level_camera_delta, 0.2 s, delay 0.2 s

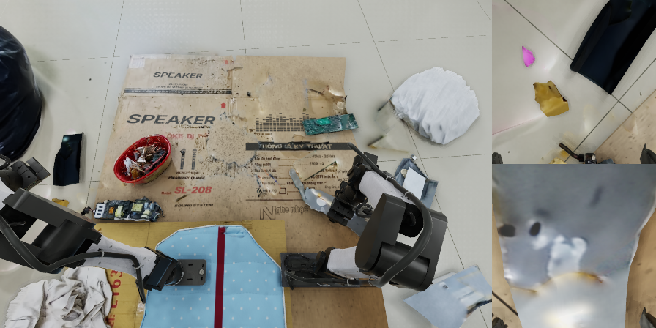R 299 814 196, 0 100 -5, -50 -5 -86, 90. L -614 658 227, -29 91 29, 70 0 71, 92. Camera 834, -1 92 40, 100 1 0

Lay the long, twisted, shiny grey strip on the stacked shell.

R501506498498500502501 L500500500500500500499
